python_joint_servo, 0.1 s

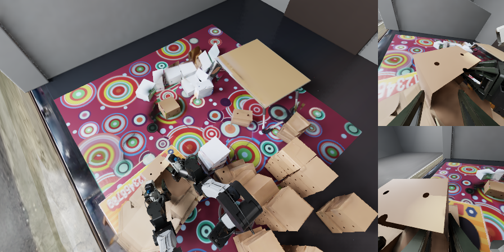R joints -8 88 26 40 -22 -5, 397 -133 304, 90 26 -34, 25 -97 -6, 28. L joints -21 91 25 50 14 -10, 365 -35 307, 78 -55 -28, -50 -83 23, 62. Camera 85 36 1260, 35 -37 -86, -72 -69 0
right.servo_j([-0.133, 1.536, 0.455, 0.696, -0.376, -0.082])
right.gripper.move(0.028)
left.servo_j([-0.361, 1.590, 0.430, 0.865, 0.248, -0.167])
left.gripper.move(0.062)

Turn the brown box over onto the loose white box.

right.servo_j([-0.130, 1.529, 0.447, 0.695, -0.409, -0.086])
right.gripper.move(0.027)
left.servo_j([-0.364, 1.595, 0.427, 0.876, 0.272, -0.167])
